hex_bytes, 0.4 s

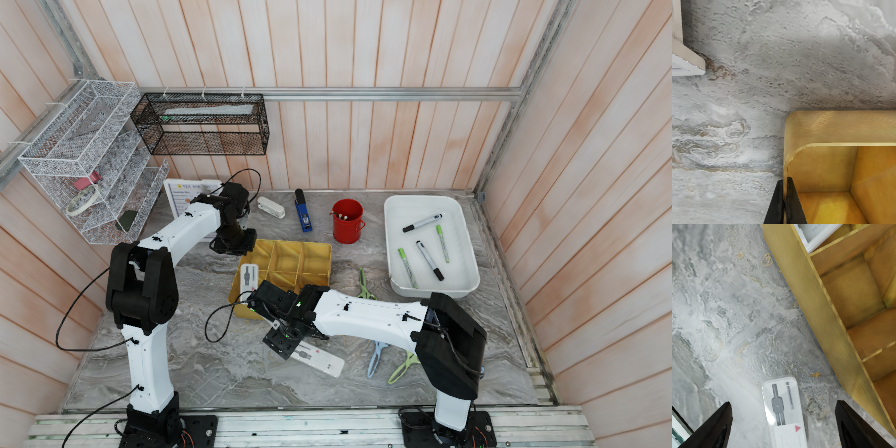R -117 779 314, -27 93 25, 55 -6 83, 74. L -267 804 559, 3 98 19, 100 -1 -8, 3. Camera 878, 0 77 64, 100 0 0

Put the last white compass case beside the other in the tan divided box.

71581386185E73B75E36F805800801800800800FFF
